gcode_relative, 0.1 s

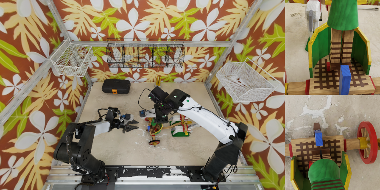R 254 -15 201, 12 23 -97, 99 8 14, 36. L 265 100 88, 5 -95 -31, -100 -5 0, 32. Camera -50 65 799, 63 0 -78, 0 -100 0

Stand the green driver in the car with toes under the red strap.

T1 G91 G1 X0.1 Y2.5 Z-2.5 A0.5 B-0.1 C-0.4 S0.0
T2 G91 G1 X0.0 Y0.0 Z0.0 A0.0 B0.0 C0.0 S31.8
